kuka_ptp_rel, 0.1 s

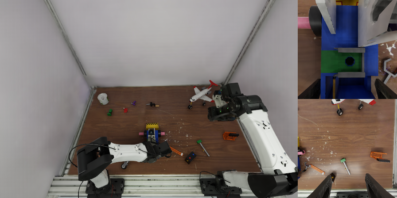R joints 6 76 88 -79 2 5, 277 -280 255, 37 1 -93, 0 -100 -1, 59. L joints -68 95 50 -32 -29 -66, 193 49 33, 51 -1 -86, 2 -100 2, 87. Camera -110 37 879, 64 3 -77, 1 -100 -4

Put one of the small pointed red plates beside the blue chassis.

R: GRIP(59.6)
L: PTP_REL {A1 -0.17, A2 -0.30, A3 0.11, A4 -0.45, A5 -0.08, A6 -0.18}
L: GRIP(87.7)
